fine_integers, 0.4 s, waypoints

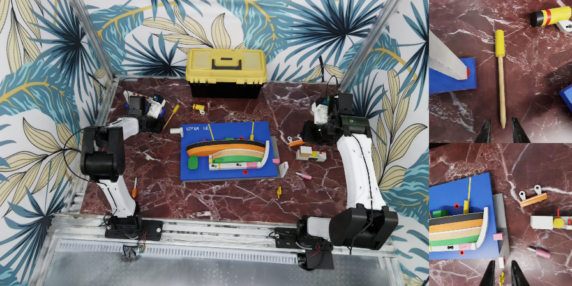R 300 -279 225, 44 21 -88, -2 -97 -25, 15. L 443 268 52, 57 -29 -77, -39 -92 6, 21. Camera -179 10 979, 50 2 -87, 5 -100 1
30005,-27940,22491,-28295,1143,-6436,1550,44294,26804,5158,27346,-5334,9706,2112

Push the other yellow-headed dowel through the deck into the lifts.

30002,-27968,22476,-28309,1143,-6460,1409,47500,25527,2210,27370,-5324,9647,2083
